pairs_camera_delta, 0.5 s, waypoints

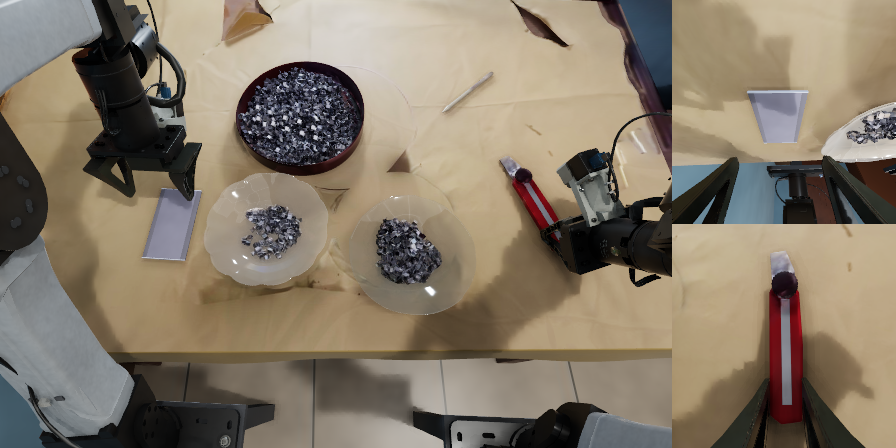R 327 12 570, -16 -9 98, 95 -28 13, 32. L -250 -48 548, 0 70 72, 100 5 -5, 85. Camera 549, -2 -40 -92

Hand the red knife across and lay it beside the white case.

R: position x=-32 y=-39 z=-68 rotation rx=+2.5 ry=+0.8 rz=-6.3 grip=-6 | L: position x=+40 y=-26 z=-36 rotation rx=+0.5 ry=-3.0 rz=-14.4 grip=-5
